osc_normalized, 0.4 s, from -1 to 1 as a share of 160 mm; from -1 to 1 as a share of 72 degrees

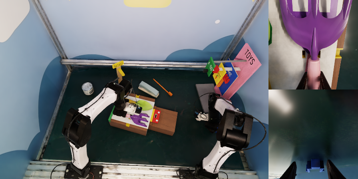R 271 -441 19, -23 -30 -93, 82 -57 -1, 51. L 300 104 110, -7 -16 -99, -97 22 3, 22. Camera -100 17 963, 56 4 -83, 4 -100 -1

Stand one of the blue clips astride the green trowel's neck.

[-0.005, -0.001, -0.003, 0.000, 0.002, 0.000, -0.05, 0.000, 0.001, -0.001, 0.000, 0.000, 0.000, 0.79]
